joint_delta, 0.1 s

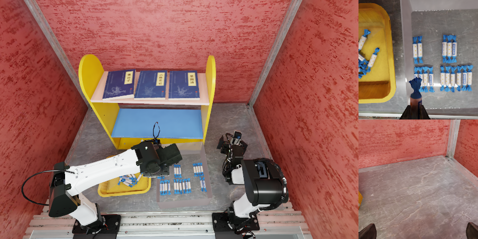R joints -1 91 15 62 11 6, 372 -344 115, 95 -21 -23, -23 -97 -5, 93. L joints -65 96 86 -74 -17 -66, 180 30 179, 30 2 -95, 4 -100 -1, 10. Camera -118 -62 887, 63 0 -77, -1 -100 -1

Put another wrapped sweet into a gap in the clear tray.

L452570555486488436497
